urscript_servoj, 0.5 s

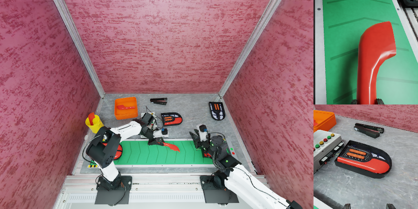R joints 29 34 13 3 1 0, 252 -173 171, 85 43 -31, 46 -89 1, 34. L joints -32 98 57 -33 49 56, 212 19 98, -25 -74 -63, -97 18 18, 18. Camera -120 67 892, 64 -1 -77, -1 -100 1
servoj([0.4998, 0.5856, 0.2265, 0.0485, 0.0214, -0.0001]) # right
rq_move(162) # right
servoj([-0.5617, 1.7094, 0.9949, -0.5775, 0.8573, 0.9790]) # left
rq_move(204) # left

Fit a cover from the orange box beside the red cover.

rq_move(161) # right
servoj([-0.5603, 1.6818, 1.0106, -0.5846, 0.8629, 0.9791]) # left
rq_move(242) # left
